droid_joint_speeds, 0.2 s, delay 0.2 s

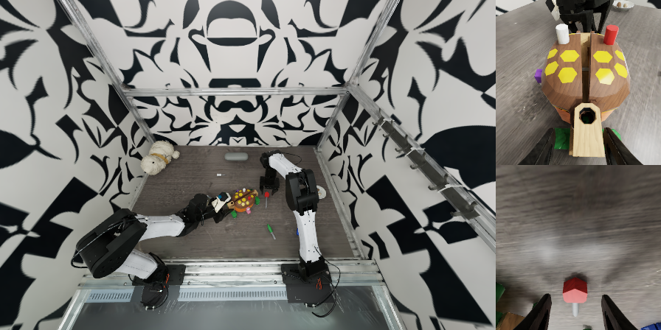R joints 16 133 108 -78 -6 23, 371 -176 27, -25 4 -97, -12 -99 -1, 50. L joints -37 92 27 36 19 11, 276 31 61, 46 -74 -50, -85 -52 0, 46. Camera -54 -57 801, 63 -1 -78, -1 -100 1

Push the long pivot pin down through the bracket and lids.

[0.00, 0.00, -0.07, 0.08, 0.00, 0.00, 0.45, 0.00, 0.00, 0.00, 0.00, 0.00, 0.00, 0.50]
